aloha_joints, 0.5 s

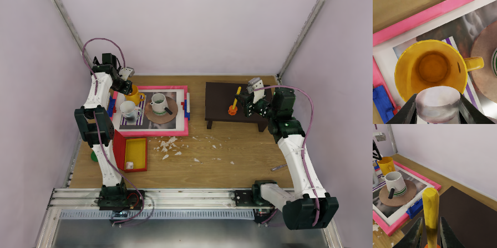R joints 3 60 59 -20 -34 -12, 330 -193 323, 75 59 -30, 62 -78 0, 10. L joints 5 122 116 -61 11 25, 504 314 153, 40 -16 -90, -38 -93 -1, 28. Camera -173 16 950, 51 0 -86, 0 -100 0
[0.081, 2.123, 2.017, -1.061, 0.190, 0.435, 0.31, 0.055, 1.054, 1.034, -0.347, -0.590, -0.217, 0.11]

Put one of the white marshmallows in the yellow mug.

[0.085, 2.131, 2.037, -1.040, 0.202, 0.419, 0.27, 0.055, 1.054, 1.034, -0.347, -0.590, -0.217, 0.00]
